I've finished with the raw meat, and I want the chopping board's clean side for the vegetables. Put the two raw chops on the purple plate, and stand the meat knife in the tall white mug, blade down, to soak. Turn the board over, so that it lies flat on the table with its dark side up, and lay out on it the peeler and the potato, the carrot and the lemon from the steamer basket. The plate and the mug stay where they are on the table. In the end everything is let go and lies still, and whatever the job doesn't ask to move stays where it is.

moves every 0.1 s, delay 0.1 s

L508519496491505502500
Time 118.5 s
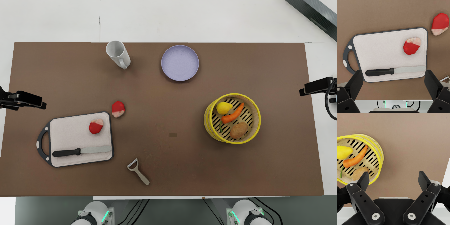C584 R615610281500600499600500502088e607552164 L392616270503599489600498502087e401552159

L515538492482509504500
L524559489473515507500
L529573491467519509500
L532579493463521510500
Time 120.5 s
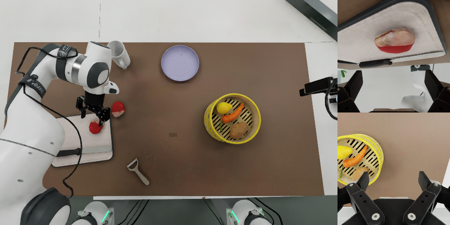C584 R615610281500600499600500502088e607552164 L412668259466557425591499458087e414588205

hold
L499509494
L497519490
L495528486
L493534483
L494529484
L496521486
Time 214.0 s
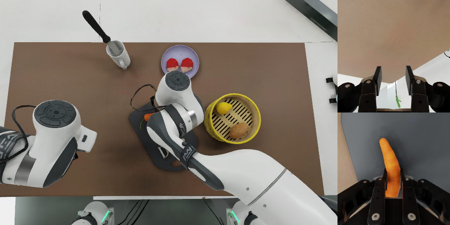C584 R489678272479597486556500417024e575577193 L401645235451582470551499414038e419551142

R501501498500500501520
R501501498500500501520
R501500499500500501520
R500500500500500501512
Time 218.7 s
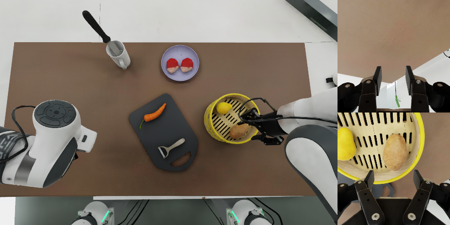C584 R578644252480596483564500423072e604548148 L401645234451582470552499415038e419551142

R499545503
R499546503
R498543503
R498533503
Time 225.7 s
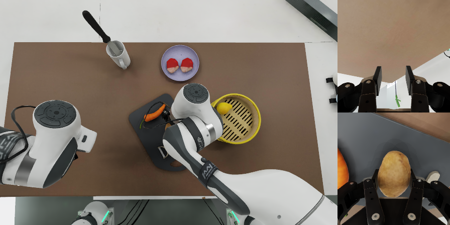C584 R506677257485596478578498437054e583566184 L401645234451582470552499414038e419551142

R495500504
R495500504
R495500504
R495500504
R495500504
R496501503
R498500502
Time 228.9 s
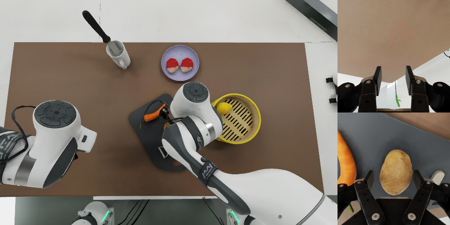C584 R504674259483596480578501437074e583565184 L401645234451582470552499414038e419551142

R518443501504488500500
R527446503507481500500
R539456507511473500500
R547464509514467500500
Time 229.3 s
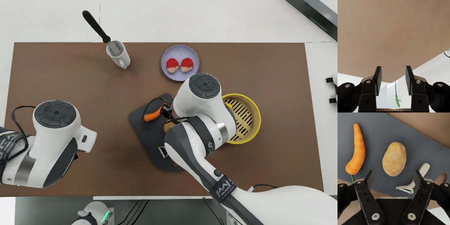C584 R508658261484597484585505448074e586561178 L401645234451582470552499414038e419551142

R554475509515463500514
R560484507516462500514
R562493508517462500513
R564498508517462501500
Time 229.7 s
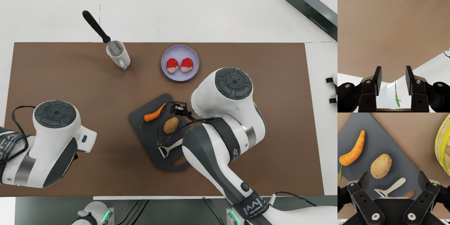C584 R522649268487599495598512486087e591556171 L401645234451582470552499414038e419551142

R565500508518461501500
R565500508518462500500
R562498507518462501500
R558495505517462502500
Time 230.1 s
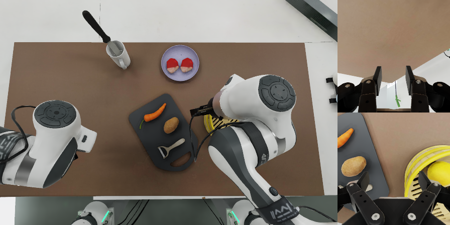C584 R541648274485599508595512530087e597552164 L401645234451582470552499414038e419551142

R552493503516464503500
R547491502515466503500
R538491500513472503500
R529492498511477503500
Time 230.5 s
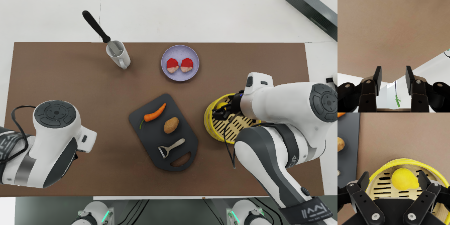C584 R557646279479596517575504566087e600550157 L401645234451582470552499414038e419551142

R516495495507486502500
R507498493504493502500
R501499492501498502500
R500500492
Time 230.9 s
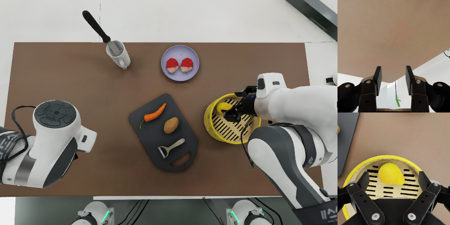C584 R563644280476595521564499577087e601550155 L401645234451582470552499414038e419551142

R500500492
R500500492
R500499493
R501499495
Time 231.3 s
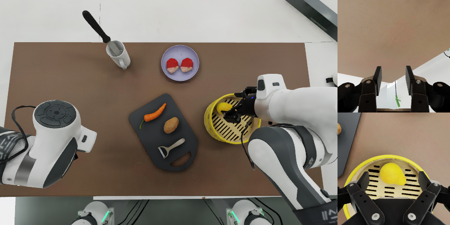C584 R562645279475595521564500577087e601549154 L401645234451582470552499414038e419551142

R501499497
hold
hold
hold
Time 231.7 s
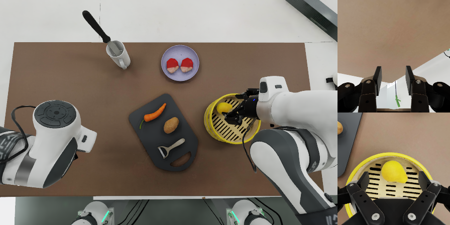C584 R563644278474594521564500577087e601549152 L401645234451582470552499414038e419551142

R498501501
R499500501
hold
hold
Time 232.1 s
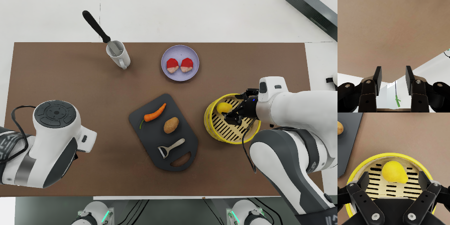C584 R563644278474594521564500577087e601549152 L401645234451582470552499414038e419551142

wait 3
R500511502
R500522502
R499534502
R499543502
R499542503
R498538503
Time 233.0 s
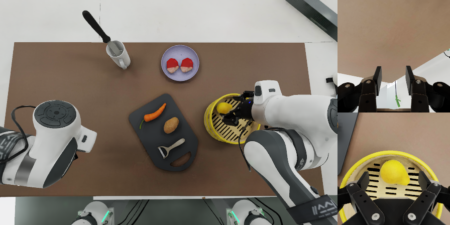C584 R563652277474594521564500577087e601550154 L401645234451582470552499414038e419551142

R498529504
R498521503
R497513503
R497507503
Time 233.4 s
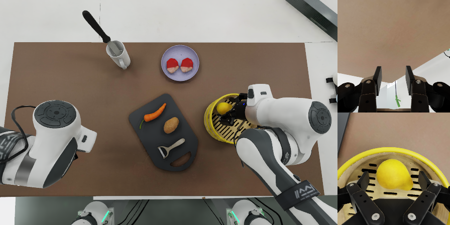C584 R563660278474594521564500577087e601550158 L401645234451582470552499414038e419551142

R497504503
R497504503
R497504503
R497504503
R498504502500499500460
R498503502500499500460
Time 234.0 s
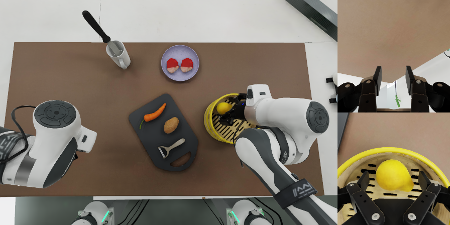C584 R563661278474594521564500577087e601551159 L401645234451582470552499414038e419551142

R498502502500500500460
R499500502500500501460
R500501501500500500460
R500501501500500500460
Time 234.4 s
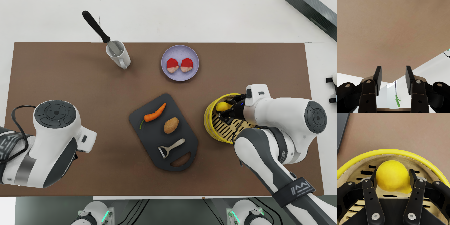C584 R563662278474594521564500577058e600551160 L401645234451582470552499414038e419551142

R501501501500500500460
R501501501500500500460
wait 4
R501490501
R501479501
R500465500
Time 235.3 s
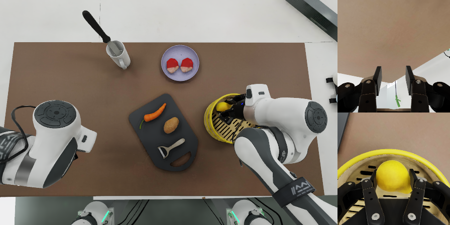C584 R563661279474594522564500577058e601551160 L401645234451582470552499414038e419551142

R500454498
R501452495
R503454492
R505467490
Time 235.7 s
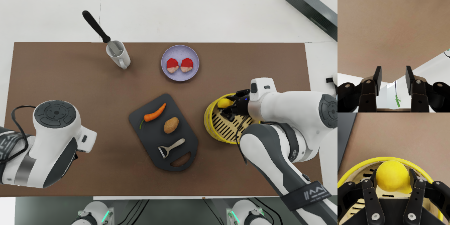C584 R561653281472594522563501578058e601550158 L401645234451582470552499414038e419551142

R505478489
R506486489498502498490
R506490489498502497490
R506490490499502497490
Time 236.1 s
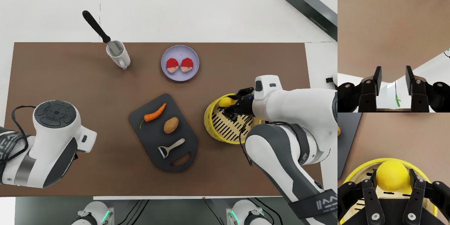C584 R561648281472593522562501578058e601550156 L401645234451582470552499414038e419551142

R506489491499502497490
R505489491
R503491493
R503495495
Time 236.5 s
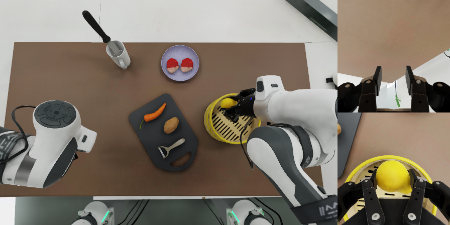C584 R562646279474594521563501577058e601550154 L401645234451582470552499414038e419551142

R502500497
R502504498
R501505499
R500504499
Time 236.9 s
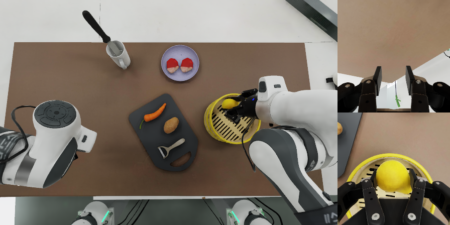C584 R563645278474594521564500577058e601549153 L401645234451582470552499414038e419551142

R499502500
R499501501
R498500502
R498500502
R499500502
hold
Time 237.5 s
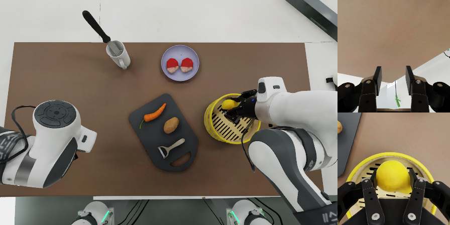C584 R563646278474594521564500577058e601549153 L401645234451582470552499414038e419551142

hold
hold
hold
R480496493500501501490
R461493485500503501490
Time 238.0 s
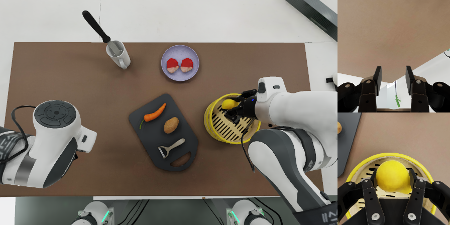C584 R562646278474594521564500577057e601549153 L401645234451582470552499414038e419551142

R439494476500505500490
R426496469500506500490
R421506465500506500490
R423514464500506500490
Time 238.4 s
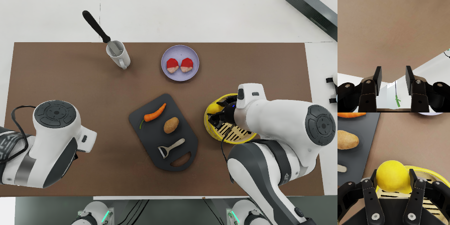C584 R544645272475594522567501574057e599549151 L401645234451582470552499414038e419551142

R426523466500506500490
R426528468500506500490
R424532471499506500490
R420534474499506501490
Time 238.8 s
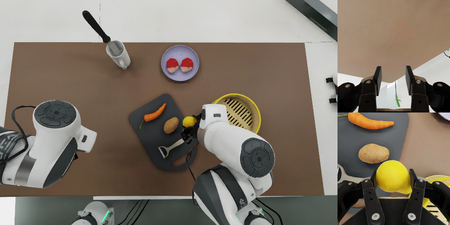C584 R521650260477594525571499570057e595550151 L401645234451582470552499414038e419551142

R418533476498506502490
R416530478498506502490
R425529485498505502490
R434530490498505502490
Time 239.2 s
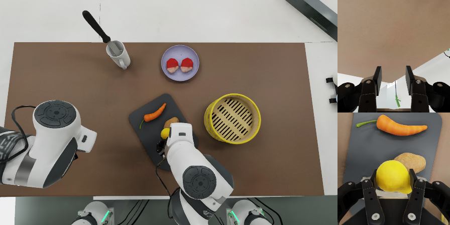C584 R498659248479594527575498567057e590552157 L401645234451582470552499414038e419551142

R453534498497504502490
R469538504498503502490
R482537509498502502490
R489535511498502502490
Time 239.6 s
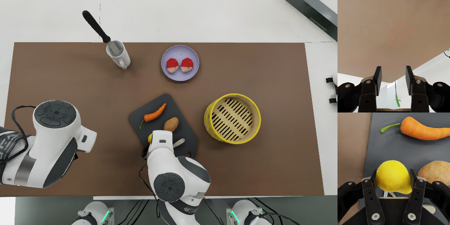C584 R486669244479594526576499565057e584556166 L401645234451582470552499414038e419551142

R491526510
R492518509
R492509508
R492504508
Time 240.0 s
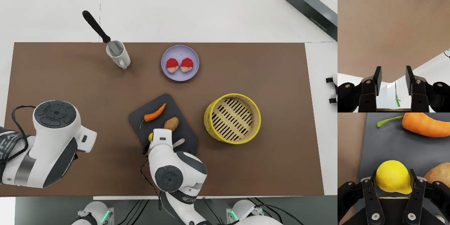C584 R485677244479594525576500565057e582558170 L401645234451582470552499414038e419551142

R492502508
R492501508
R492502508
R493502508
R494502507
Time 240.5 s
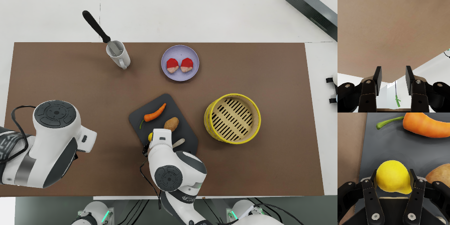C584 R485677245478594526577500564057e581559171 L401645234451582470552499414038e419551142

R495503505
R497502503
hold
hold
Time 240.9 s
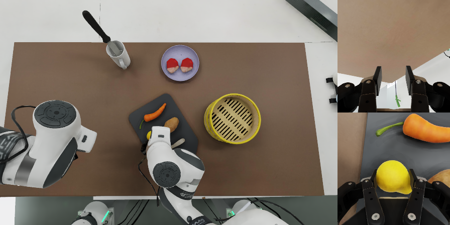C584 R483678246478594525577501564057e580560173 L401645234451582470552499414038e419551142

R502500499
R502500498
R502500498
R502500498
R502500498
R502500498
R502500498
R502500498
R502500499500500499520
R502500499500500499520
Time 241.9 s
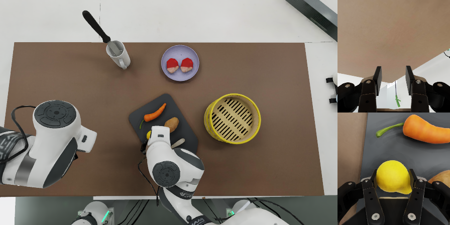C584 R483678247478594525577501564057e580560173 L401645234451582470552499414038e419551142

R502500499500500499520
R501499499500500500514
R499498500
R499498500
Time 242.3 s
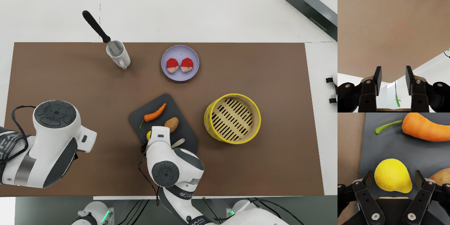C584 R484678246479595525577500563077e580560173 L401645234451582470552499414038e419551142

R499498500
R499498500
R499498500
R499498500
R499498500
hold
R500485500
R501472500
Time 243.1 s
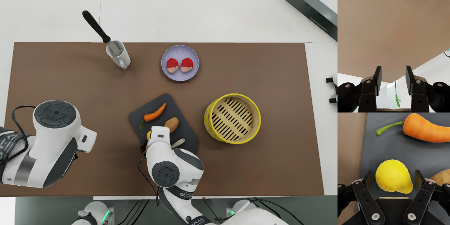C584 R483678246479594525577501564077e580560173 L401645234451582470552499414038e419551142

R506458500
R512450499
R529452499
R543457499
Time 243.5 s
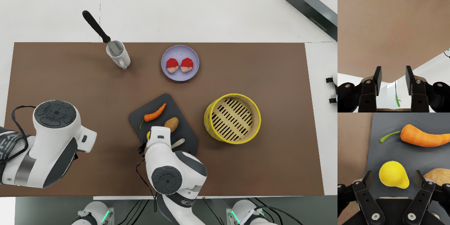C584 R483667247477594527578501563077e583557167 L401645234451582470552499414038e419551142

R564468498
R579477496
R589481494
R593482493
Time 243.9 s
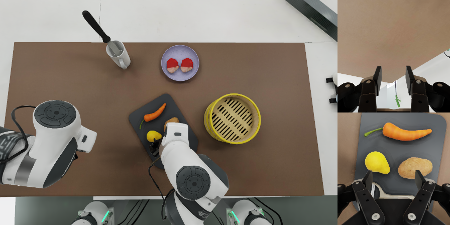C584 R499656249477594526578502563077e591552156 L401645234451582470552499414038e419551142

R594481492
R593481492
R587481491
R581482491
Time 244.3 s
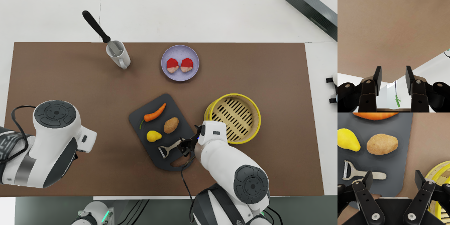C584 R526650250479594526578500562077e598548140 L401645234451582470552499414038e419551142

R566485490
R553488490
R531494490
R515497491
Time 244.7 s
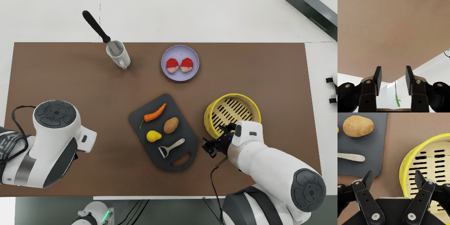C584 R546646250480594527579499562077e604548130 L401645234451582470552499414038e419551142

R504500492
R501501493499498501500
R500500494499498501500
R500500494499498501500
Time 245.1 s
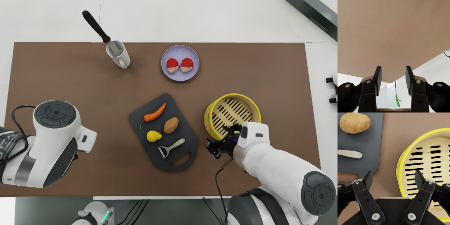C584 R549645249480594527579499562077e604549128 L401645234451582470552499414038e419551142

R500499495
R501499496
R501499497
hold
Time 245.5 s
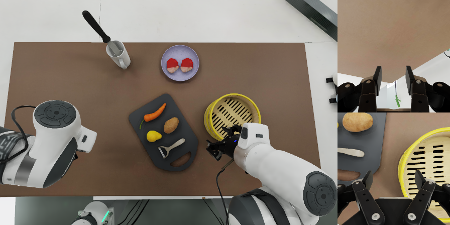C584 R549645248479594526577500563077e605549127 L401645234451582470552499414038e419551142

hold
hold
hold
hold
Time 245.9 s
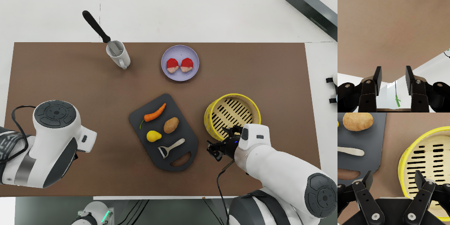C584 R549645248479594526577500563077e605549126 L401645234451582470552499414038e419551142

hold
hold
hold
hold
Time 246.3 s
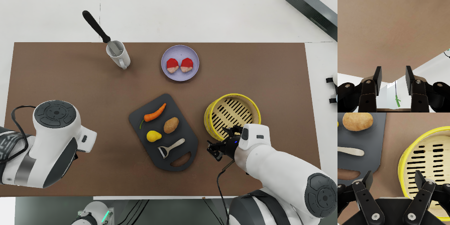C584 R549645248479594526577500563077e605549126 L401645234451582470552499414038e419551142

hold
hold
hold
hold
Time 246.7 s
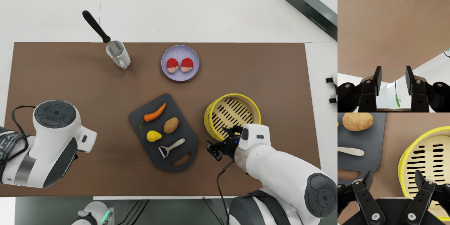C584 R549645248479594526577500563077e605549126 L401645234451582470552499414038e419551142

hold
hold
hold
hold
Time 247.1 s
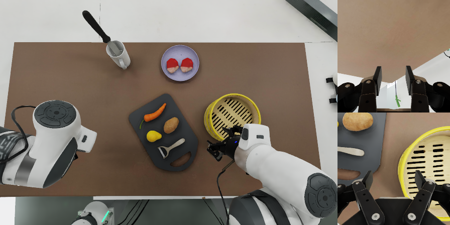C584 R549645248479594526577500563077e605549126 L401645234451582470552499414038e419551142

done
